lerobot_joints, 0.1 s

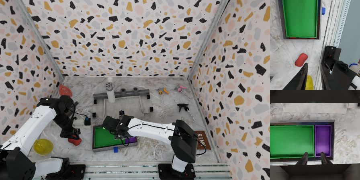R joints 66 98 73 -55 17 56, 185 -8 108, 34 4 -94, 14 -99 1, 36. L joints -6 74 61 -88 18 75, 148 236 164, -20 -29 -94, -96 -15 25, 30. Camera -128 -58 873, 64 -2 -77, -1 -100 1
{"right_j1.pos": 66.0, "right_j2.pos": 97.7, "right_j3.pos": 73.1, "right_j4.pos": -55.2, "right_j5.pos": 16.8, "right_j6.pos": 56.5, "right_grip.pos": 39, "left_j1.pos": -5.7, "left_j2.pos": 73.5, "left_j3.pos": 61.5, "left_j4.pos": -88.4, "left_j5.pos": 18.0, "left_j6.pos": 74.6, "left_grip.pos": 33}

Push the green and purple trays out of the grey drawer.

{"right_j1.pos": 64.4, "right_j2.pos": 101.3, "right_j3.pos": 69.6, "right_j4.pos": -48.4, "right_j5.pos": 16.3, "right_j6.pos": 54.7, "right_grip.pos": 40, "left_j1.pos": -5.7, "left_j2.pos": 73.5, "left_j3.pos": 61.5, "left_j4.pos": -88.4, "left_j5.pos": 18.0, "left_j6.pos": 74.6, "left_grip.pos": 33}
